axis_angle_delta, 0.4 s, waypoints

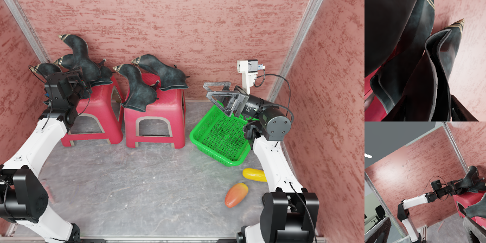R 304 -147 500, 17 94 29, 88 -1 -48, 94. L 534 310 364, 99 6 -12, 10 17 98, 56. Camera -121 -69 891, 63 -1 -78, 0 -100 1

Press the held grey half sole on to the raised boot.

right gripper: 9.4
left position: 0.1 0.0 0.3; rotation: 0.29 -0.96 0.00 0.7; gripper: 6.1
